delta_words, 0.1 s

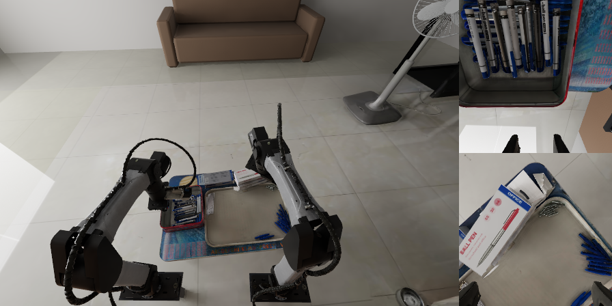R 145 606 408, 19 93 32, 82 3 -57, 93. L -249 673 299, -1 100 -3, 17 -2 -98, 30. Camera 824, 0 76 64, 100 -1 0

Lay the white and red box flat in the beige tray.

R left 10 down 15 away 20 tipaway 1 cw 12 close 5 L right 2 up 11 near 2 tipaway 1 cw 1 tipright 1 open 1
